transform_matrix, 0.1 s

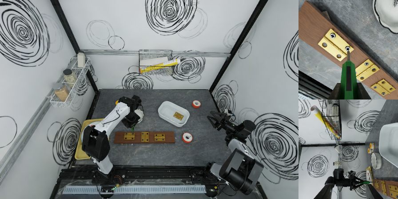R 298 -327 251, 71 71 0, -1 1 -100, 49. L 269 174 151, -3 0 -100, 70 -71 -2, 21. Camera -122 74 900, 64 -2 -77, 0 -100 2
right matrix: 0.707 -0.014 0.707 0.298 -0.707 0.015 0.707 -0.327 -0.020 -1.000 0.001 0.251; gripper: 0.049
left matrix: 0.714 0.700 -0.030 0.269 0.700 -0.714 0.002 0.174 -0.020 -0.023 -1.000 0.151; gripper: 0.021

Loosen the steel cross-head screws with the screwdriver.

right matrix: 0.706 -0.015 0.708 0.298 -0.708 0.015 0.706 -0.327 -0.021 -1.000 0.000 0.251
left matrix: 0.983 0.182 -0.020 0.266 0.183 -0.983 0.007 0.178 -0.018 -0.011 -1.000 0.158; gripper: 0.000
